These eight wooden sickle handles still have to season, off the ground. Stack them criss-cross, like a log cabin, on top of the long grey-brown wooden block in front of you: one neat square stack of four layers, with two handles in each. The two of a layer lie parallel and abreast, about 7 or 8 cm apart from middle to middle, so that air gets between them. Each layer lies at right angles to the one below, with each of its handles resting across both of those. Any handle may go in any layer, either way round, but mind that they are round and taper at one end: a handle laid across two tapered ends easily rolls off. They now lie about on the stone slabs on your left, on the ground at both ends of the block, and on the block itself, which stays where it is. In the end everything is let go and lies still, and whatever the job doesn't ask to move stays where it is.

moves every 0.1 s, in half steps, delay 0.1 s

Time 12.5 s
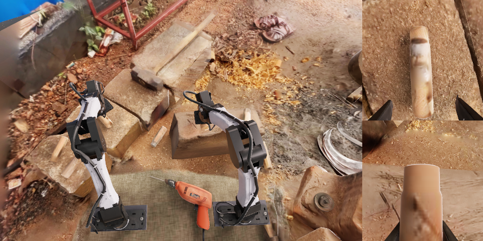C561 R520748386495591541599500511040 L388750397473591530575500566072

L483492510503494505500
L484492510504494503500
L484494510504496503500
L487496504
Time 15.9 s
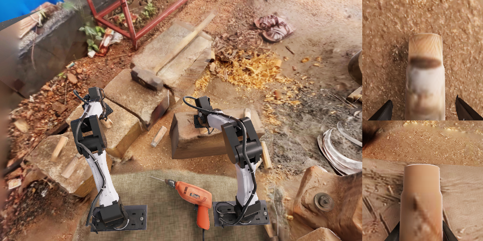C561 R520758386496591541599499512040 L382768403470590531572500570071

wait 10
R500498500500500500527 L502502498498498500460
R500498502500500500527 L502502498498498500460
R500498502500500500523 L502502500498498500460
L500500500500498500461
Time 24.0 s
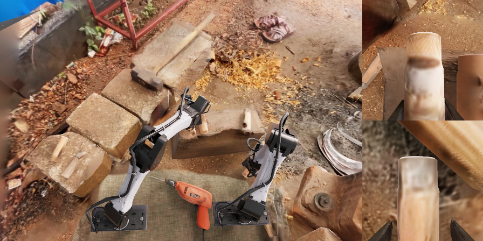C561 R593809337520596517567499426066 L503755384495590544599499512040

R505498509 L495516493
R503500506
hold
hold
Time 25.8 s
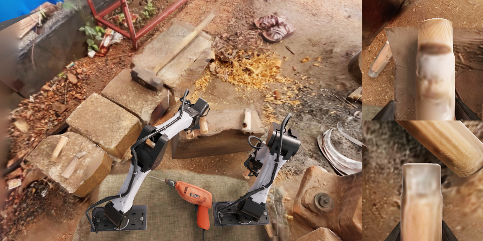C561 R591797335519597515566499425040 L500753380491592538599505512066

R455350518507506495490 L407410489525540491500
R446348523507512495490 L371462482525548495500
R433354529509518493490 L351516467518556502500
R426360540511524493490 L355540456513562506500
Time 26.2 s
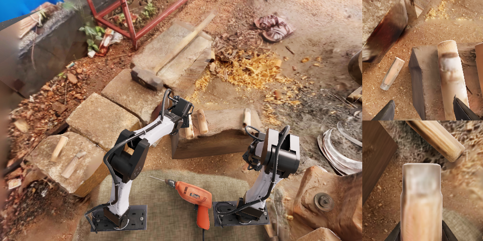C561 R581774334519598510565496424040 L481745378505584554600497496066

R416368567515530492490 L374552460514566504500
R410374580519534491490 L391556471516566498500
R397390587521540493490 L421580485517562496500
R389400584519544493490 L445602492515558496500
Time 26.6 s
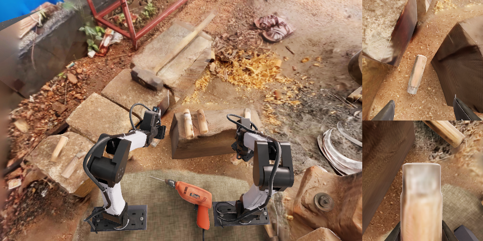C561 R565756342522597507558493419040 L458756375517578560596499474066

R383416589519548495490 L480622499506550499500
R377436588515548494490 L495636495498540500500
R375452584513550496490 L509606505500530498500
R371458583513548496490 L513580520503520496500
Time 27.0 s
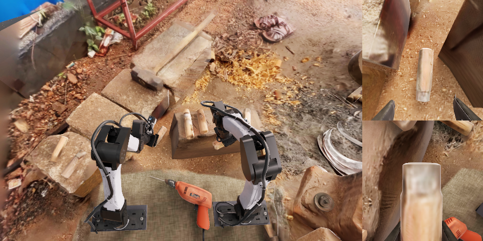C561 R543744355526596505542493409040 L454779374527578556590499457066

R378460580515546496490 L513544534509514495500
R383462575514544498490 L511526536509510495500
R400468565514538498490 L509510525507508495500
R414472555512532498490 L505500519506508497500
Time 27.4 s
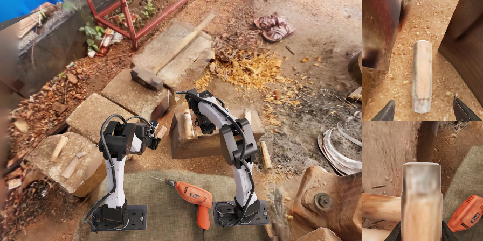C561 R526740366528596501526494404040 L455786376530578555589498454066

R436480540510524499490 L506492517506508497500
R449484529508518499490 L504490517506506497500
R470488514506512499490 L504492517506506497500
R481492507506506499490 L504492517507506495500
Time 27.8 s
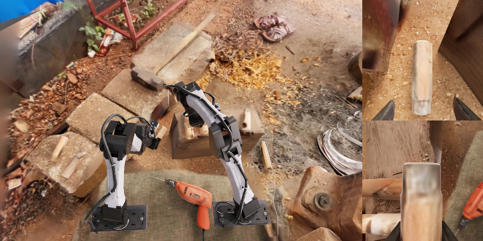C561 R516737372529596501514496401040 L455786377530578555589499454066

R488492500 L502494512506506497500
R490492499 L499498506
R490492499
R490492499
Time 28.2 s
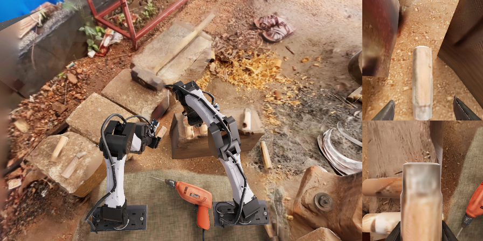C561 R515737372529596501511498401040 L456786378533576556587498451066

R492494499
R498496502
hold
hold
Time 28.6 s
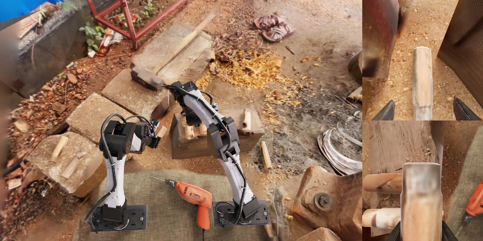C561 R514736372529596502512498401040 L456786378533576556587499451066

hold
hold
hold
hold
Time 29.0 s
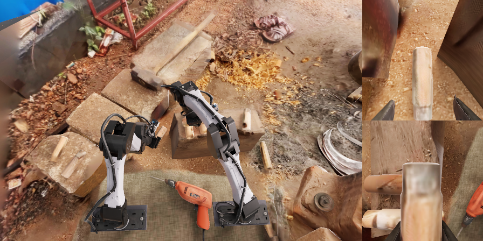C561 R514736372530595502512499401040 L456786378533576556587499451066

hold
R500516500 L503518508498498500500
R500530498 L507538519
R503544496 L513560526498496500500
R506554489494502499490 L515570526
R508548487492502499490 L513566522498494500500
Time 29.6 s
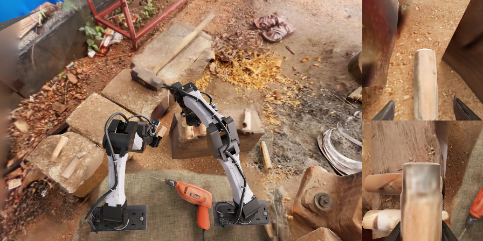C561 R513740374529596504512501401040 L456794383533575557587499451066

R508546485492502497490 L516560518
R508538487494500499490 L516544512
R508534487494500499490 L517534508
R508524485494500499490 L514522504
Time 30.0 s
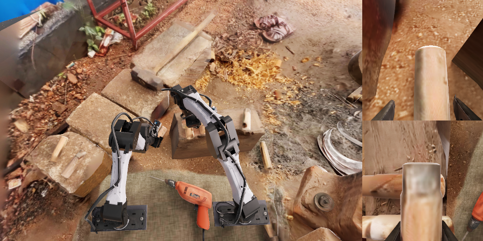C561 R513744373529596503512500401040 L457803386532576557588498452066

R508518487 L512514504
R506516487 L510508499
R506514489 L510504497
R506514489 L511502495
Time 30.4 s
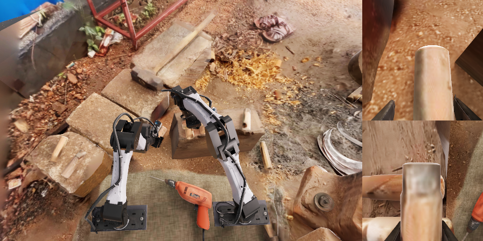C561 R513745373529596503512500401040 L457804387532575557588498453066

R506514489 L511502495
R505510491 L509502495
R503504494 L505502497
hold
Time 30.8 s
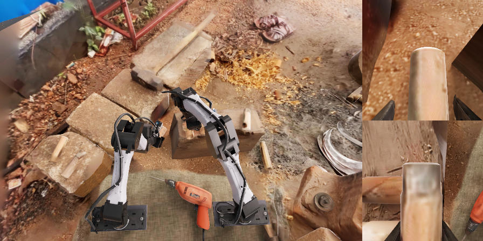C561 R514747372530595501512498401040 L459804387532576557588498453066

hold
hold
R498496500
R498496500
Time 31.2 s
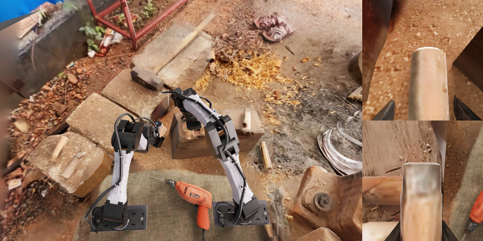C561 R514747372530595501512497401040 L459804387531576557589498454066

hold
hold
hold
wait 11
R502496502
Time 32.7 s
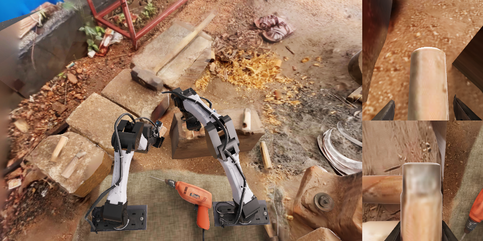C561 R514747371529596500512497401040 L459804387531576557589498454066

R502496502
R502496502500500498527 L500502498500500500460
R500496502500500498527 L500502498500500500460
R499498504502500500523 L498502498500500500460
R499498506 L496502499500500500461
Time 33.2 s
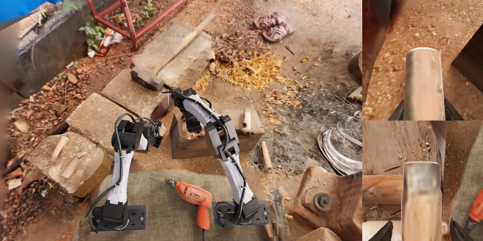C561 R514747371529596500512497401066 L459804386532576557588498453040

R501498504 L496502499500500500461
L498502500500500500461
R499498504
R499480504 L495486493
R499464504 L491470489
R499432506 L489440480
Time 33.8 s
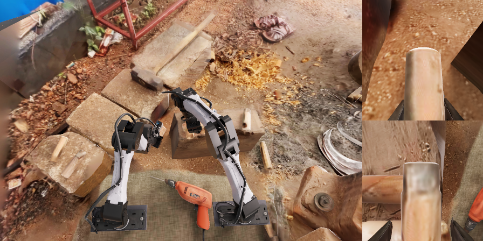C561 R514746371530595500512496401066 L459804386532575557588498453040

R499412508 L489410480
R522396505508488501500 L491368491504504501490
R546390500508478501500 L494330511514506498490
R593432487505460497500 L501302520519512497490
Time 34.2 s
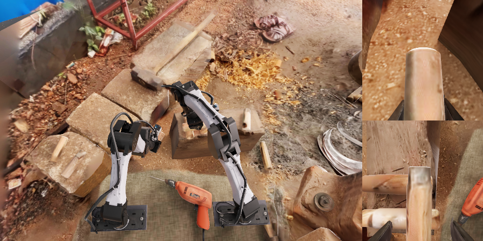C561 R515733371529596502515497401066 L457797375531581550588496453040

R631484472501446492500 L508298515519516497490
R651540458494436485500 L525302511517524496490
R653568448489430480500 L539306513517530494490
R649576446487426480500 L562312521519538495490
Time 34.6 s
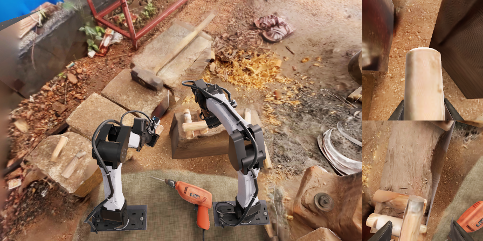C561 R535727369526595517535507407066 L458772373534581548585495448040

R645576443487424480500 L582312538521546493490
R641572445488422482500 L611316556525554491490
R635574442486420484500 L629322562526560489490
R627578441486418488500 L641338564524566489490
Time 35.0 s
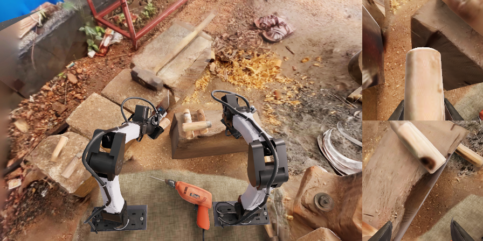C561 R560737363526592528562506422066 L468752375543582538573493432040

R621582442485416492500 L645354564522568489490
R615584443487416494500 L647382561518570488490
R606584446488412496500 L646400553514570490490
R600588449492412499500 L639426549516566488490
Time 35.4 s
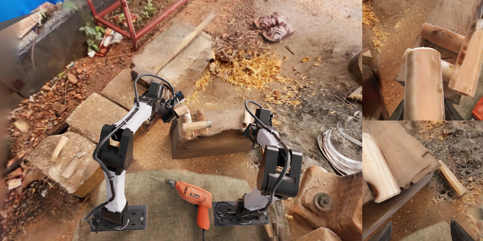C561 R586746357523591535583500444066 L489734384555580523547493412040

R593602454492410503500 L633446549518564486490
R574628460491414507500 L599488530516550488490
R562636474495418507500 L568520520518536486490
R544630502503432506500 L536522505512522489490
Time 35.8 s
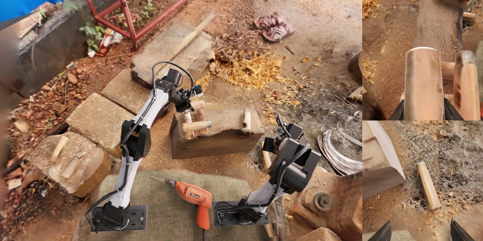C561 R607761349512592537597498474066 L507734392561579508521493402040

R535620521509446505500 L522506503510514489490
R513608526507460505500 L516490498507510491490
R497602524505472507500 L513484494503508492490
R489580519505482509500 L511478493503506492490
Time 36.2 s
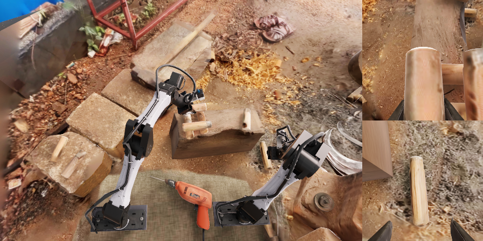C561 R615779350504592540600497497066 L509739393563577507516496401040

R490566515505490509500 L513476496503506492490
R488544511503494508500 L511476493503506492490
R487530506503496510500 L511474493503506492490
R485522504503496510500 L511476495503504494490
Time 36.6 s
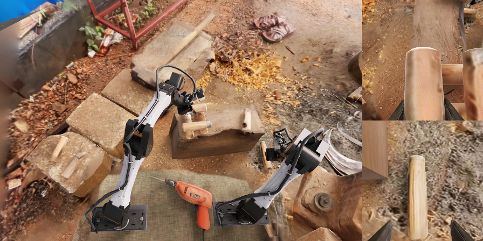C561 R615786352502591541600497502066 L509739393564577506514496401040

R485522504503496510500 L508478497
R484524502503496510500 L506478499
R484524502501498510500 L504480501
R486520500501498508500 L502480500
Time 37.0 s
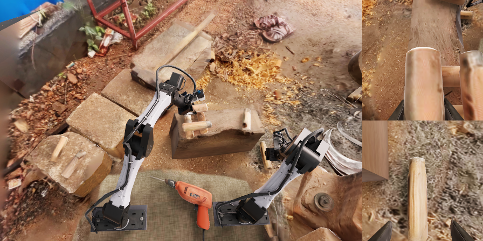C561 R615787353500591541600498503066 L510739392565576506513496401040

R492510501 L502482502
R498504502 L502482502
L500482502
L500482502
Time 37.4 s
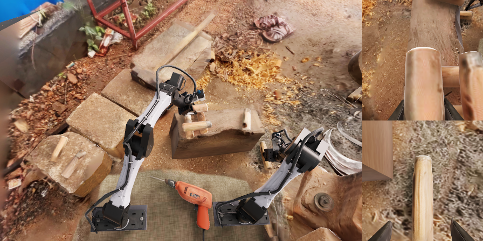C561 R613789353497591541600501504066 L510739392565576505513496401040

L500484502
L500492502
hold
L498506500
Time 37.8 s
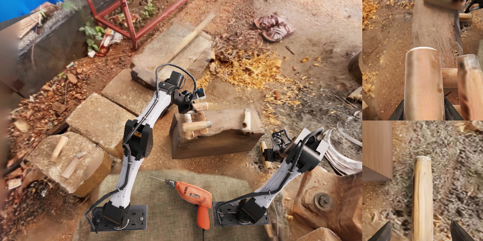C561 R613789353497591542600501503066 L510736392566575507513498401040

L498506500
L498506500
L500506500
L498506500
L498506500
L498506500
L500506500
L500506500
L498506500
L498506500
R501520504 L500522498
R501540508 L501538496
R498562512 L501544492
R496572512498498502500 L501540490
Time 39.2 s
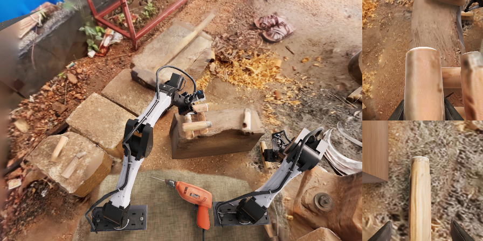C561 R614794354498591542600501503066 L510740392566575507513497401040

R498568514 L503526494
R496558516 L503516496
R496542516 L502502500
R494532515 L502500500
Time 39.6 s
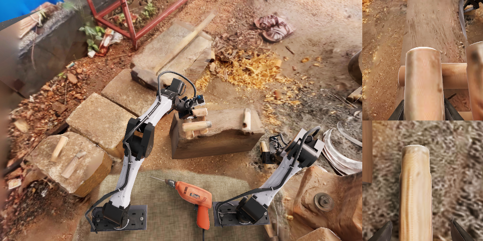C561 R615806355497591542600501503066 L510747391565575506513497401040

R492520513
R490512511
R491506509
R493502509
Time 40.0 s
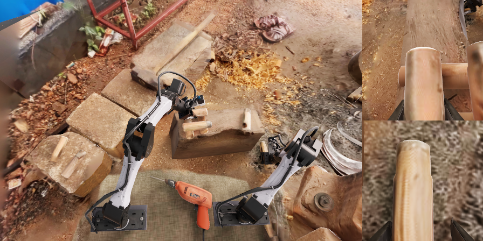C561 R615809355497591542600501504066 L510747391565575506513497401040

R493502509
R493500509
R491502507
R491502505
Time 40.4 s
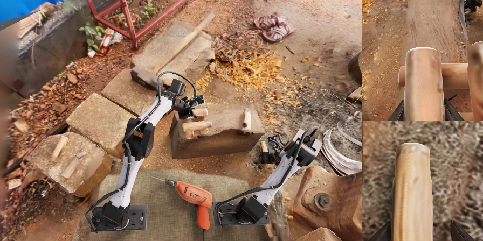C561 R615809356497591542600501505066 L510747391565575506513497401040

R496502501
hold
hold
hold
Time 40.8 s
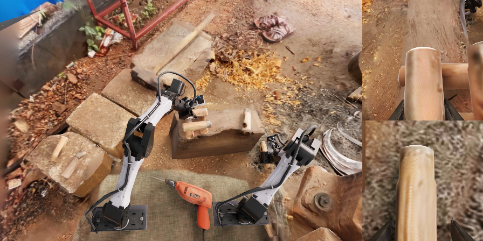C561 R614809357497591542600501504066 L510747391565576507513497401040

R500500500500500500460 L500498500500500500527
R500500500500500500460 L500498500500502500527
R500500500500500500460 L500498500500502500522
R500500500500500500461
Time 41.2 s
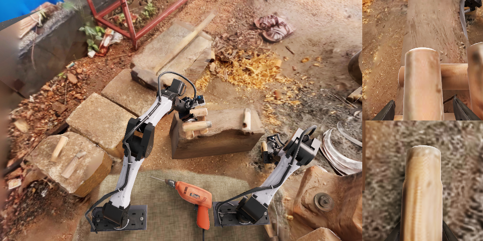C561 R614809357497591542600501504040 L511747391565576507513497401066

R500500500500500500461 L500496502
R500500500500500500461 L499496504
R501482496 L501478504
R501464492 L501460506
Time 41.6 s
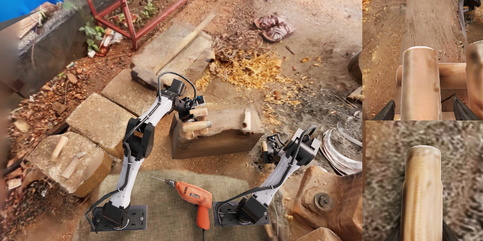C561 R614809357497591542600501504040 L510746390565576505513496401066

R500434484 L499432506
R501402478 L495412505502500498500
R511364479505500497490 L460404500506492499500
R517342482507498493490 L422408495508484499500
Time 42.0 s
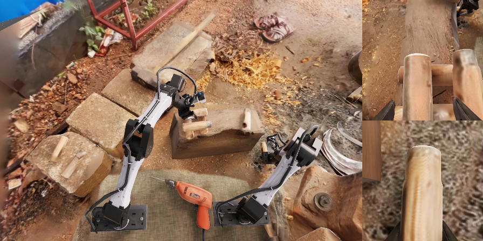C561 R611802354495592538600504504040 L510737389564577504513494401066

R518330474507498493490 L375448481504474503500
R512328469507498493490 L341492480499466506500
R502328468507496495490 L324534474492462511500
R494330469509496495490 L327554466488462512500
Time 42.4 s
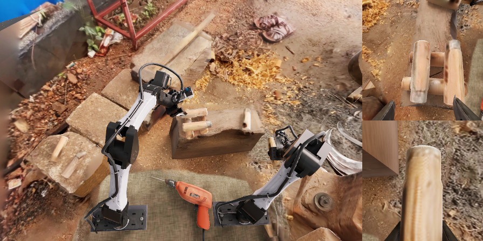C561 R613777350496592538600504503040 L493725386564575516524500403066

R475336478509496495490 L334550463490464513500
R457340488509494495490 L336540463492464511500
R426358506508494497490 L333534465494464511500
R403372527509494495490 L334534463495466509500
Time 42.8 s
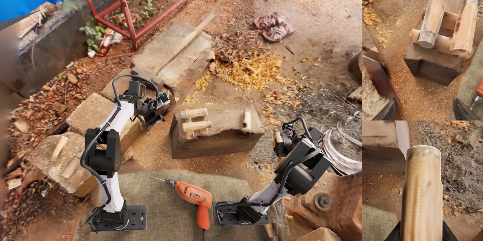C561 R609751346496592538600503504040 L466730380557579525543497410066

R385396545508498497490 L334538461494468511500
R376418547506502499490 L336540459494470511500
R372444553504506501490 L338540457495470509500
R369458555502508500490 L338538457495472509500
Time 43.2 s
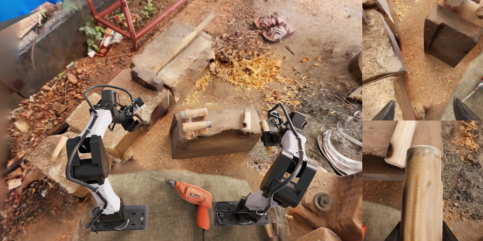C561 R588737354494591540599501512040 L439732374548581533561496421066

R371464557502512498490 L339538455493472509500
R376462564506512499490 L341540452493472509500
R379458570508514499490 L344542448491472509500
R381464572506514499490 L346544444489472507500
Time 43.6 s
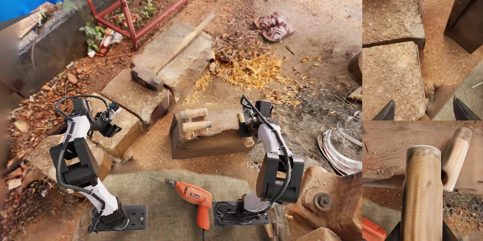C561 R560733365493592539599501515040 L409735368536583542577499436066

R379474570504514499490 L346548446487472506500
R380476568502512498490 L345552450487474504500
R388476563502512498490 L341554456487474504500
R396474562504512499490 L341554456486472502500
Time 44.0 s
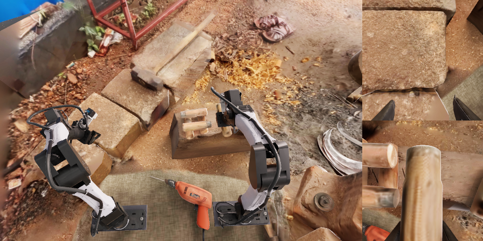C561 R540731375493592539599501516040 L387737362528585545586499449066

R416474553504512499490 L341552456486472502500
R429476547506510499490 L341554454488472502500
R453478536506510499490 L351554455488474502500
R466480528504508499490 L361554454486474500500
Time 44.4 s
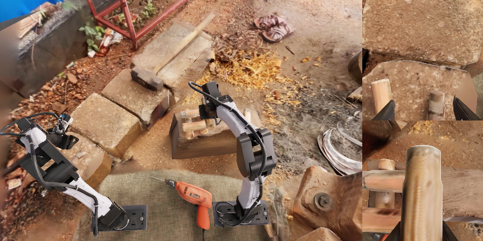C561 R522730384494592539599500515040 L357740355516587546594500467066

R485482518504506499490 L384552462486478498505
R496482514504504499490 L400552464488480498505
R503484508504504499490 L425550469490486497500
R505484507 L443550472491488495500
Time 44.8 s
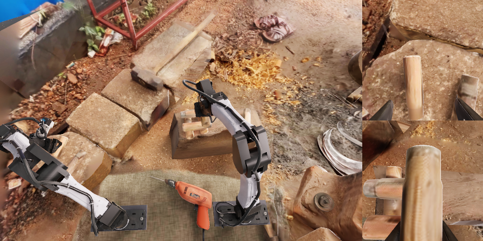C561 R520729385494592539599500513040 L341742352510588546597501476070

R505486505 L467548479491492495500
R503486505 L482546483491494493500
R503486505 L492546485491496493500
R501488504 L494546485493496493500
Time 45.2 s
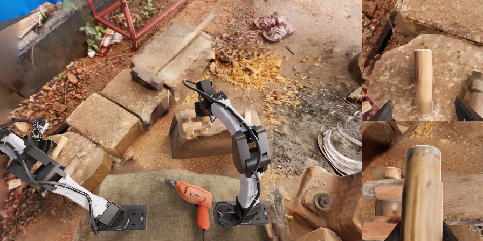C561 R520729385495592540599500512040 L337742351508589545598501479070

R502490502 L494546483493496493500
R500492500 L496546483493496493500
R500494500 L496540485493498493500
R500494500 L495524489494498497500
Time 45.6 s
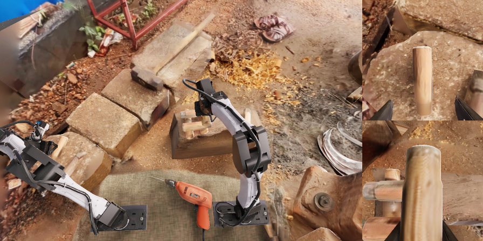C561 R520728386496592540599499512040 L337746350510590543598499480070

R500494500 L497510495
R500494500
R500494500 L498496502
R500494500 L500496502
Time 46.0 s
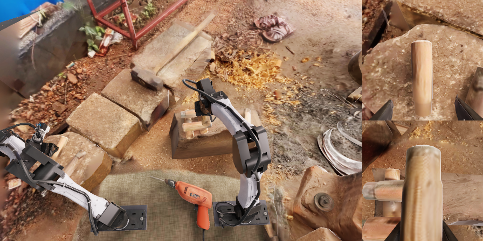C561 R520728386496591540599499512040 L336748348511590542598497480070

R500494500 L500496502
R500494500
R500496500 L500496502
R500496500 L500496502
R500496500 L500496502
R500496500
R500496500
R500496500
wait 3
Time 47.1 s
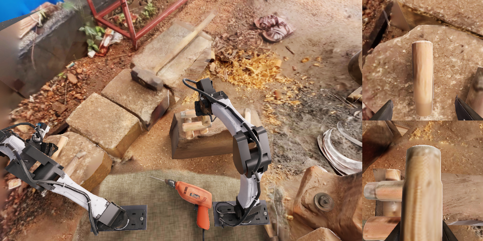C561 R520728386496591541599499512040 L336748349511590542598498480070

hold
R498516498 L501518506502498500500
R498532498 L502538512502496500500
R499546494 L506566513500492498500
R502564482494500499490 L521592509495492489500
R505566478490500497490 L529602506492494487500
